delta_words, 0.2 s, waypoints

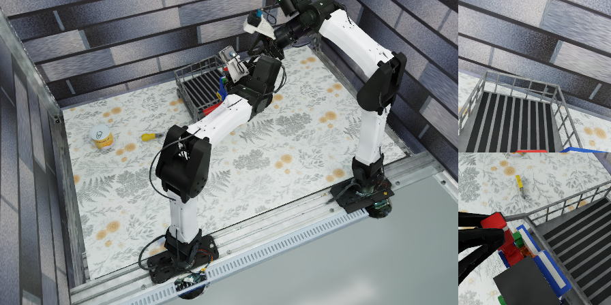R 68 632 815, -78 62 -3, 0 5 100, 47. L 0 655 776, -46 25 85, 81 -26 52, 16. Camera 955, 0 81 59, 100 0 0

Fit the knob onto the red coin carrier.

R right 0 open 1 L right 6 down 7 away 1 tipaway 0 close 5
